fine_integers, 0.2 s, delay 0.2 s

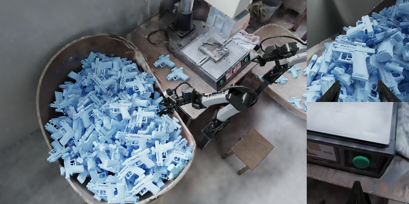R 164 -226 78, 63 17 -76, 26 -97 0, 0. L 281 559 162, 45 86 -23, 80 -50 -33, 62. Camera -111 961 1319, 35 -30 -89, -65 -76 0
16355,-22575,7828,-28426,-3798,-10493,0,28129,55931,16235,-18396,-7261,-11753,6161

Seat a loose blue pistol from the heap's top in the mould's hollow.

16355,-22578,7824,-28432,-3797,-10491,0,28165,56988,15201,-18112,-7156,-11940,6222
